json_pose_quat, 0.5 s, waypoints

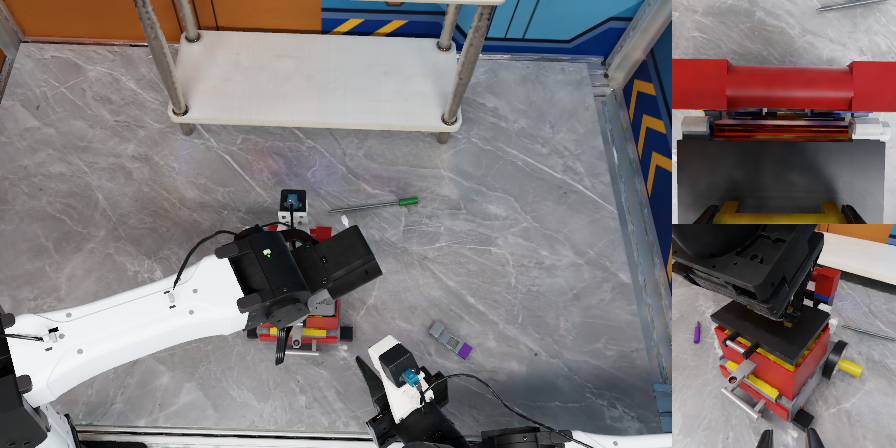R 123 -94 160, 77 54 -34, 57 -82 1, 18. L 229 3 148, 43 1 -90, 0 -100 0, 61. Camera -43 -40 890, 43 -1 -90, 2 -100 2
{"right": {"position": [0.123, -0.094, 0.160], "rotation": [0.170, -0.781, -0.247, -0.548], "gripper": 0.018}, "left": {"position": [0.229, 0.003, 0.148], "rotation": [0.003, -0.976, -0.001, -0.219], "gripper": 0.061}}

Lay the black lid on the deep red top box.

{"right": {"gripper": 0.019}, "left": {"position": [0.227, 0.000, 0.160], "rotation": [0.041, -0.977, 0.010, -0.208], "gripper": 0.049}}
